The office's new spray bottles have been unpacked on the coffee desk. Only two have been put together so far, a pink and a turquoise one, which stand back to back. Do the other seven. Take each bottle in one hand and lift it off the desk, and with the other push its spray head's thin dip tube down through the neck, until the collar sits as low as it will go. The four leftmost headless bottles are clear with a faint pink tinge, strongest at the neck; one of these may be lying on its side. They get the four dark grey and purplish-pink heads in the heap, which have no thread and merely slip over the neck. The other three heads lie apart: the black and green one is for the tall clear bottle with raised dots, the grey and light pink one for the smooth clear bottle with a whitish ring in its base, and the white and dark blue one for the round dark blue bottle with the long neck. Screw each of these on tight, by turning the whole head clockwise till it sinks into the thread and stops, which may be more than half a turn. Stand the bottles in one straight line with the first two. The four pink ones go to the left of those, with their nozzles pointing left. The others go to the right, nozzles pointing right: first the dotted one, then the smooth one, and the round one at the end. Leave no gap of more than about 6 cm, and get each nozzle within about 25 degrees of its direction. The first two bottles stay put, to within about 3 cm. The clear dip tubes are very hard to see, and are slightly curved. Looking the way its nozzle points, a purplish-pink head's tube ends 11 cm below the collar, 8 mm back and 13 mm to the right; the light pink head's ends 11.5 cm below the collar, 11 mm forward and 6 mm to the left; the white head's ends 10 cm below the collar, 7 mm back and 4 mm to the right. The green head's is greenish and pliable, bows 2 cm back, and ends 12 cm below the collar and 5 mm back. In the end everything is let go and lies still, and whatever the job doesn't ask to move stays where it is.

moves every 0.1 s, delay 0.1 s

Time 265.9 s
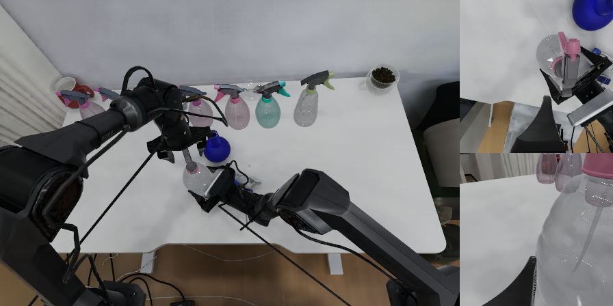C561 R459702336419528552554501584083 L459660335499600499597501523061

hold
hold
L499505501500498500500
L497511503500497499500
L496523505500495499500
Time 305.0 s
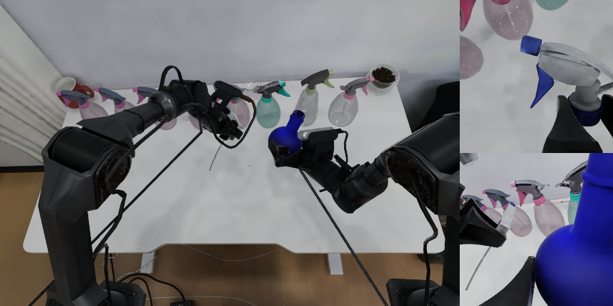C561 R521668345451540577585542532086 L485670357527595517577489437033

R495505500 L522461510507504490490
R495505500 L523461505506504490490
R495505500 L526459503506505489490
R494506500499501499490 L529454501506506487490
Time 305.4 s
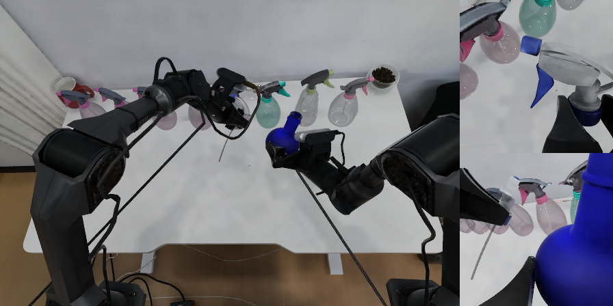C561 R520668345451540577585542532086 L492661360538590521574484435033

R495506500 L524460501506505490490
R495506500 L523459499506505489490
R495507499 L525457498505505489490
R494507499 L528453497506506487490
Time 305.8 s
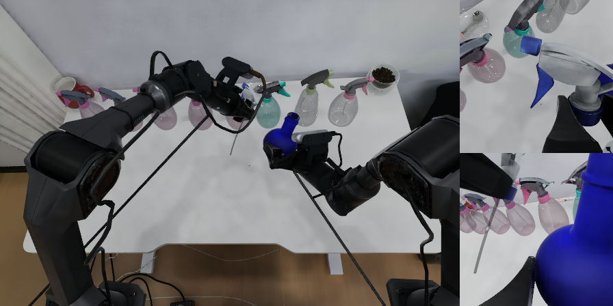C561 R518668344451540578585542532086 L500651359549584522569478432033

R495507499 L523459498505505490490
R495507500 L522458496505506490490
R495507500 L523456494505507489490
R494507499 L525451492506508487490
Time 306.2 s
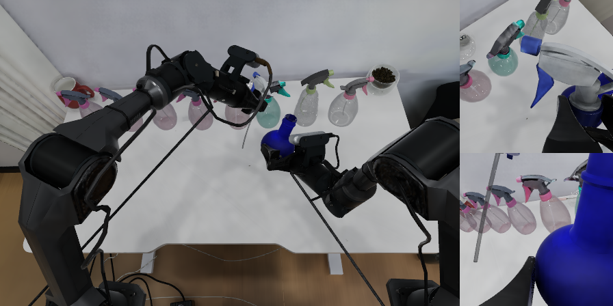C561 R517669343451540577585542532086 L507641358559578522564472428033

R495506500 L521458494505506489490
R495506500 L520457492505506489490
R494506500500502499490 L521455490506507488490
R493506499 L524450488506509487490
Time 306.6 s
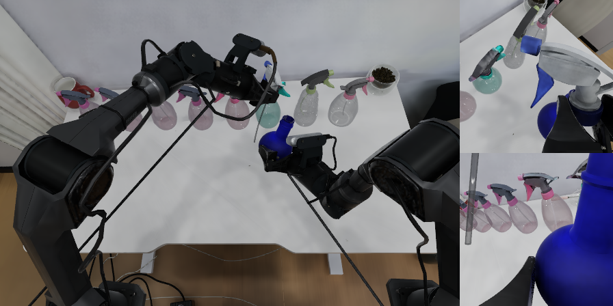C561 R515669343451540577585542532086 L513631357569569521557467425033

R495506499 L519457491506507489490
R495506500 L519456489506508489490
R494506500 L519454487506509488490
R493505500 L521448485507510486490
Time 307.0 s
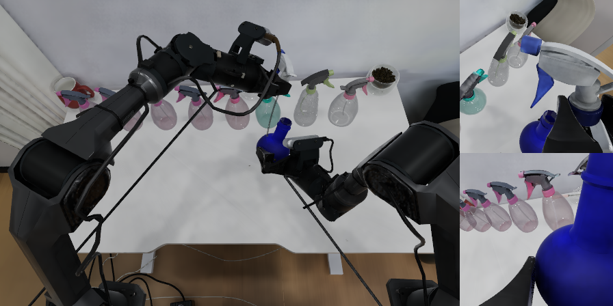C561 R514670342452541578585542531086 L519621354578560519548463420033

R495504500 L516457487506508489490
R495505500 L515456487507509488490
R493506499 L516453485508512486490
R493506499 L515456486508512487490
